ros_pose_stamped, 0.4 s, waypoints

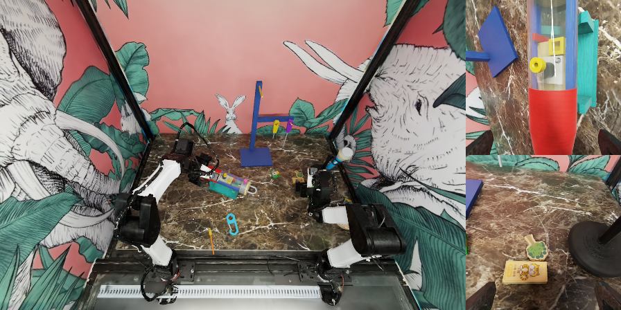R 380 -313 66, 89 -7 -46, -3 -99 10, 93. L 383 167 147, 33 -52 -79, -76 36 -55, 93. Camera -106 52 886, 62 0 -78, 0 -100 0
right_pose: {position: {x: 0.3798, y: -0.3135, z: 0.0661}, orientation: {x: 0.854, y: 0.015, z: 0.517, w: 0.051}}
right_gripper: {position: 0.0932}
left_pose: {position: {x: 0.3833, y: 0.1668, z: 0.1470}, orientation: {x: -0.465, y: 0.823, z: -0.324, w: 0.015}}
left_gripper: {position: 0.0932}

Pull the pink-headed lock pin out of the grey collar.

right_pose: {position: {x: 0.3798, y: -0.3135, z: 0.0662}, orientation: {x: 0.854, y: 0.015, z: 0.517, w: 0.051}}
left_pose: {position: {x: 0.3771, y: 0.1641, z: 0.1395}, orientation: {x: -0.471, y: 0.823, z: -0.316, w: -0.003}}
